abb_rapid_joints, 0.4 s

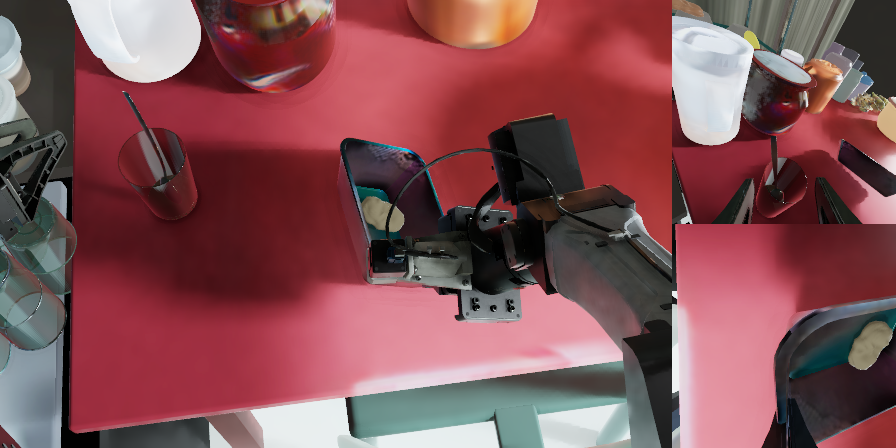R joints 5 94 50 -28 -29 -79, 315 -70 52, 22 51 -83, 98 -8 20, 3. L joints 33 107 69 -3 73 20, 443 269 197, 70 -69 -19, -62 -71 33, 45. Camera -4 -4 866, 43 2 -90, -11 -99 -8
T_ROB_R: MoveAbsJ [5.2,94.4,49.7,-28.0,-29.3,-79.2], vmax, fine, tool0;
T_ROB_R: g_MoveTo 3.3;
T_ROB_L: MoveAbsJ [32.7,107.3,69.4,-2.8,73.2,19.9], vmax, fine, tool0;
T_ROB_L: g_MoveTo 44.6;

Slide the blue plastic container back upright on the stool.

T_ROB_R: MoveAbsJ [14.3,91.8,54.4,-30.5,-16.3,-85.6], vmax, fine, tool0;
T_ROB_R: g_MoveTo 0.0;
T_ROB_L: g_MoveTo 44.9;
